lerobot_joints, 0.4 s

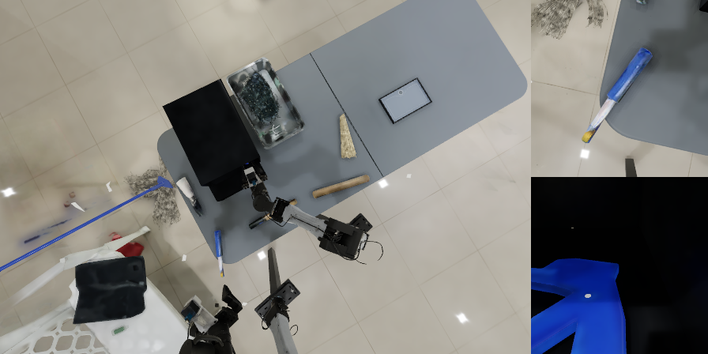R joints 27 123 73 44 44 4, 554 -82 173, 95 -30 -9, -30 -95 1, 39. L joints 13 77 99 -84 6 11, 277 278 319, 48 1 -88, 1 -100 0, 95. Camera 439 -65 960, 3 -4 -100, -66 -75 1
{"right_j1.pos": 27.2, "right_j2.pos": 123.5, "right_j3.pos": 72.6, "right_j4.pos": 43.8, "right_j5.pos": 44.2, "right_j6.pos": 4.1, "right_grip.pos": 41, "left_j1.pos": 13.5, "left_j2.pos": 77.2, "left_j3.pos": 98.6, "left_j4.pos": -83.7, "left_j5.pos": 5.8, "left_j6.pos": 10.9, "left_grip.pos": 100}

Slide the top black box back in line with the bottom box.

{"right_j1.pos": 30.1, "right_j2.pos": 106.2, "right_j3.pos": 53.8, "right_j4.pos": 45.0, "right_j5.pos": 42.3, "right_j6.pos": 3.2, "right_grip.pos": 53, "left_j1.pos": 13.5, "left_j2.pos": 77.2, "left_j3.pos": 98.6, "left_j4.pos": -83.7, "left_j5.pos": 5.8, "left_j6.pos": 10.9, "left_grip.pos": 100}
